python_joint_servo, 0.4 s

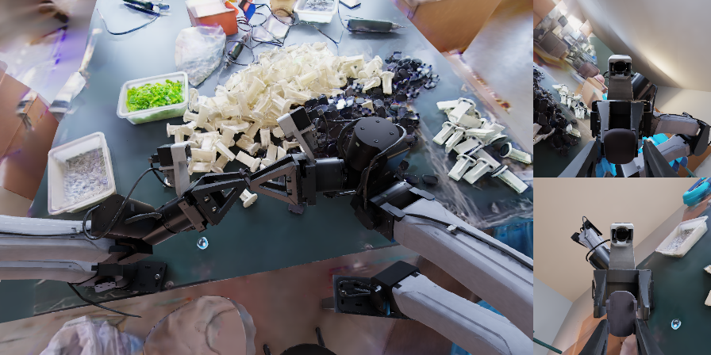R joints 32 59 31 25 -66 39, 144 -32 274, -15 99 -1, 73 11 -67, 27. L joints -68 68 13 74 -3 -45, 140 -1 275, 41 -86 32, -73 -10 67, 43. Camera -44 -80 628, 48 8 -87, 8 -100 -5
right.servo_j([0.565, 1.024, 0.535, 0.440, -1.157, 0.672])
right.gripper.move(0.027)
left.servo_j([-1.190, 1.180, 0.230, 1.287, -0.060, -0.784])
left.gripper.move(0.043)

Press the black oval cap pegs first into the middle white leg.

right.servo_j([0.565, 1.024, 0.535, 0.442, -1.157, 0.672])
right.gripper.move(0.022)
left.servo_j([-1.190, 1.180, 0.231, 1.285, -0.060, -0.784])
left.gripper.move(0.022)
